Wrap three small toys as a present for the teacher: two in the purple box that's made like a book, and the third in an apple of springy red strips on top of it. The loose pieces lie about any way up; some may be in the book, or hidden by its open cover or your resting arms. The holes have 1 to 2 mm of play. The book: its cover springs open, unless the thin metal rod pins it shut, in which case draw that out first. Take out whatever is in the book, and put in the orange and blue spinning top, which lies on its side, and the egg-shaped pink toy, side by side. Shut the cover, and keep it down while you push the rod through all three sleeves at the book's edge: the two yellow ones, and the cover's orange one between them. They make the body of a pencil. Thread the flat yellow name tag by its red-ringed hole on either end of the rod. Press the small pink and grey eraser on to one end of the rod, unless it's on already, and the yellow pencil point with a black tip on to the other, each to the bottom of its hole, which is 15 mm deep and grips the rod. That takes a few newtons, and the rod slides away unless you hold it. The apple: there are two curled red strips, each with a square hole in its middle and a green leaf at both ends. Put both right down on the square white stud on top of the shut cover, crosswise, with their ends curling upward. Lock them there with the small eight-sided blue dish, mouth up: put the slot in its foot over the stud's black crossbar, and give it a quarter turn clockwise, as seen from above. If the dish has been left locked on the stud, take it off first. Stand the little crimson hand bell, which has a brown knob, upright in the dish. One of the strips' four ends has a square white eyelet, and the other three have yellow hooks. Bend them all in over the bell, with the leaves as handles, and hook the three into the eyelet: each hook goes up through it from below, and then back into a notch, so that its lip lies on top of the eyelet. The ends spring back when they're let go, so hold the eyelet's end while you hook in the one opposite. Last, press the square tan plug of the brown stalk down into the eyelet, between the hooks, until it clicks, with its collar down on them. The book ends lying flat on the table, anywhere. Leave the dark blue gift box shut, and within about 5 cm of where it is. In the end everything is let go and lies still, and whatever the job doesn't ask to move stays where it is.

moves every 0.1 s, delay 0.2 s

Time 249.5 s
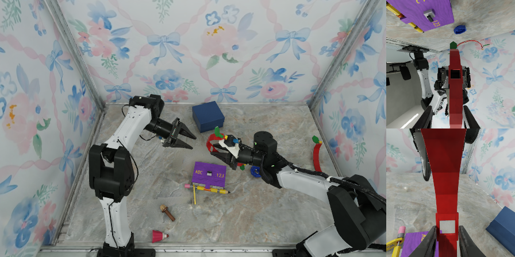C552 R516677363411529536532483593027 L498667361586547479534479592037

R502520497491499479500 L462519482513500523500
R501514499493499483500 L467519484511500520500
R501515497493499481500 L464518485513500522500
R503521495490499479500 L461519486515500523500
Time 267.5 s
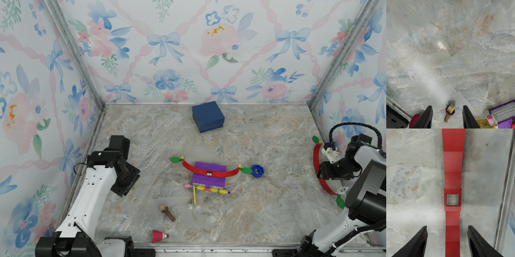C552 R634712353496598518600504499051 L442693335501599516552486584037

R508490511507501496500
R507491510507501497500
R505491507506501497500
R503492505504500498500
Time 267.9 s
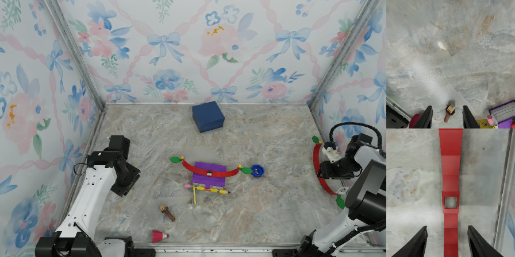C552 R635712355498598521600503499051 L442693335501599516552486584037

R500493503503500499500
R499495501
R499497501
hold
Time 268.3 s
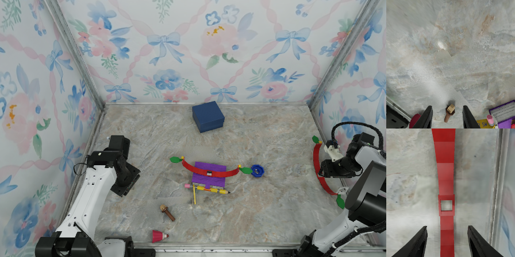C552 R636710356500597524600501498051 L442693335501599516552486584037

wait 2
R498509503
R497515506500499500500
R497518506
R498521506
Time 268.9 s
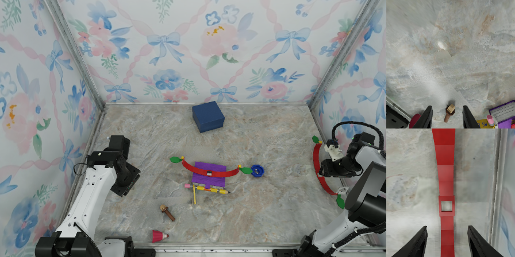C552 R636711356500597526600500498051 L442693335501599516552486584037

R497522507
R497522506
R497519505499498501500
R497518504
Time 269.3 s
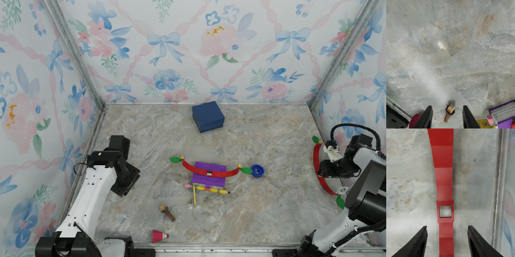C552 R636714358501596526600500498051 L442693335501599516552486584037

R497518504
R496519504498498501500
R496520504498498501500
R496517503498498501500
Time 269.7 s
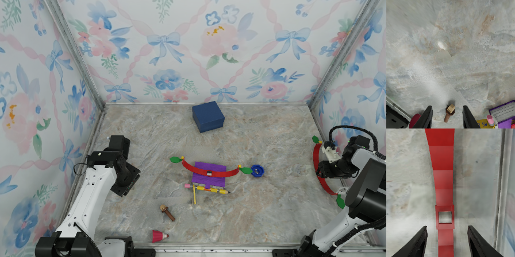C552 R637717359501596527600500498051 L442693335501599516552486584037

R496514501498499501500
R496511501
R496511501497499501500
R496511500497499502500
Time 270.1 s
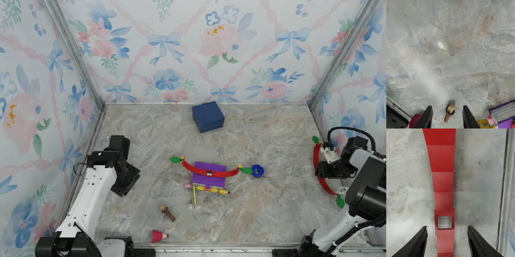C552 R637718359501596527600500498051 L442693335501599516552485584037

R496510500497499502500
R497508500
R498503501
hold
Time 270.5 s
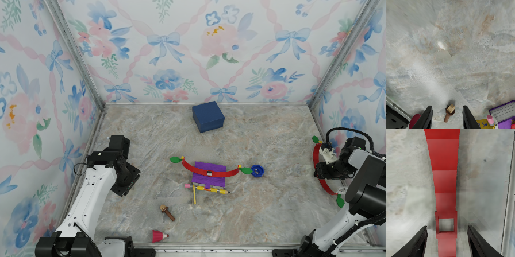C552 R636721359499597525600501498051 L442693335501599516552485584037

hold
R499501501500499500472
R499501501500499500472
R499501501500499500485
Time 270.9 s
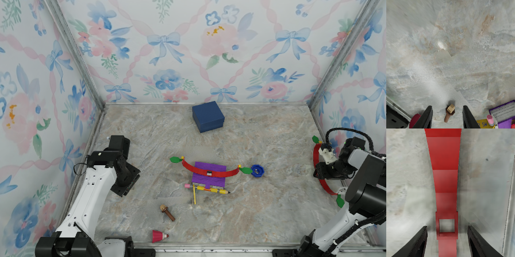C552 R636721359499597525600501498039 L442693335501599516552485584037

hold
hold
hold
R500501500500500500506
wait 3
R501491499
R502481498
R502472497
R503463498500501499500
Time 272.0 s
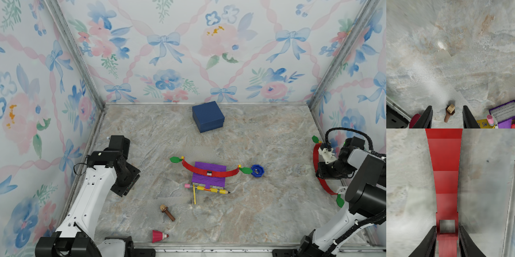C552 R635720359499597525600502499028 L442693335501599516552485584037

R501455499
R498449499
R485442498
R474439496
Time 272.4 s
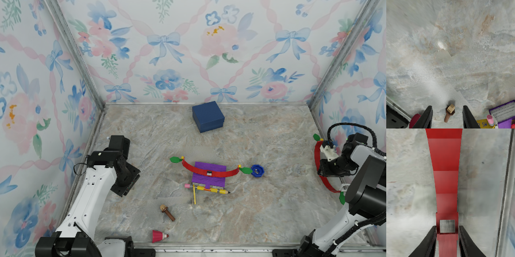C552 R635713359498597524600502499028 L442693335501599516552485584037

R470454498501493499500
R474472499500487498500
R482491501499481498500
R485499503500477498500
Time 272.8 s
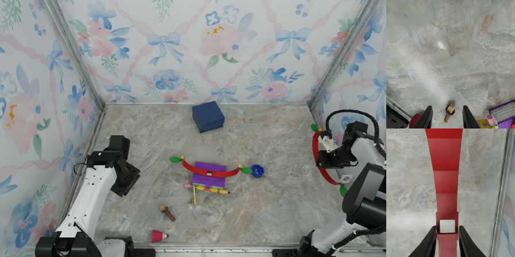C552 R627701362497597525600502506028 L442693335501599516552485584037

R487502507501474499500
R488503510501473499500
R488502512502472499500
R487499513503471499500
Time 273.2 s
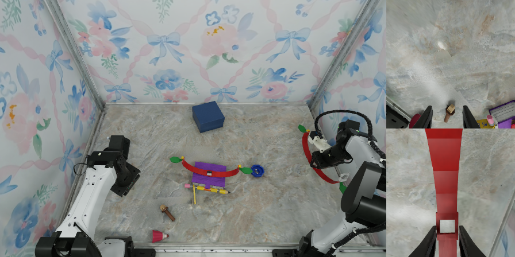C552 R621705363490597521595503531028 L442693335501599516552485584037

R487498513503471499500
R487498512503471499500
R487499511502471500500
R486500509501471500500
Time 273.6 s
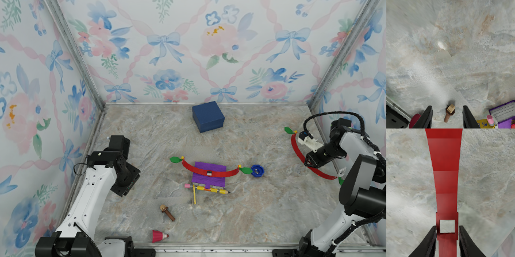C552 R617707367486597519585502553028 L442693335501599516552485584037

R486500509501471500500
R485500508501470500500
R485499508501470500500
R486500507501471501500
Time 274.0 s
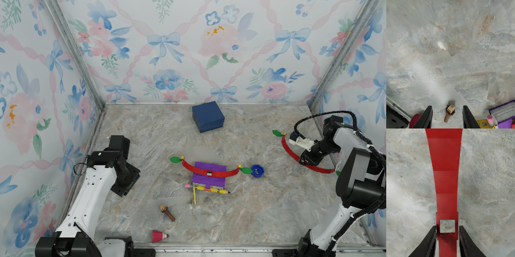C552 R613710371481597515567501575028 L442693335501599516552485584037

R486500506500471501500
R486500505500471501500
R489497501500479501500
R490497500499481501500
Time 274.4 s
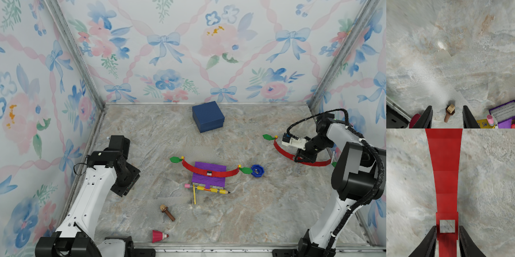C552 R609713376478597511543500590028 L442693335501599516552485584037

R491496499499482501500
R492497501499482501500
R493496498499487501500
R493496497498488501500
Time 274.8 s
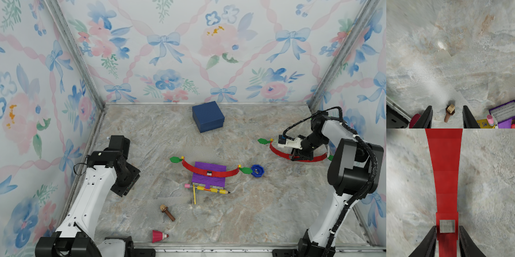C552 R606715379477597507524499597027 L442693335501599516552485584037

R493495497498488501500
R493496499498487501500
R493497498498486501500
R494496496498489501500
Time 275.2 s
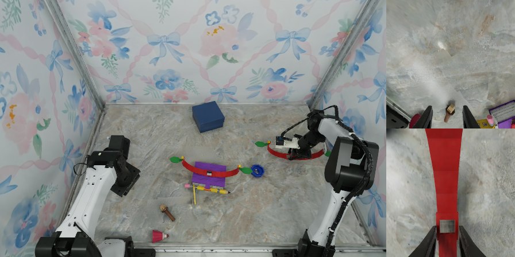C552 R605715380476597505515499599028 L442693335501599516552485584037

R496494494498493501500
R498493493498496501500
R499492493498498501500
R499492493497498501500
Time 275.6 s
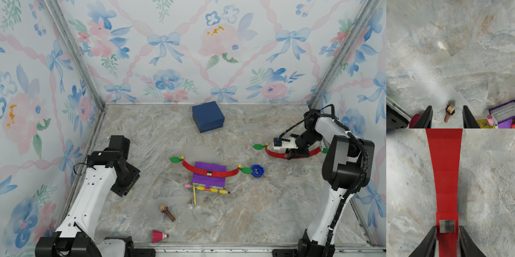C552 R603716381476597503507498600027 L442693335501599516552485584037

R499492493
R500493494
R500496495
R500498496
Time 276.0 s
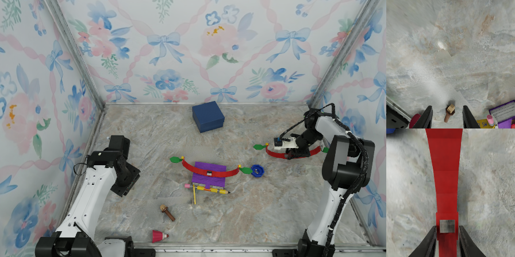C552 R603715380475597502505500600027 L442693335501599516552485584037

R501498499
R501498501
R501499501
hold
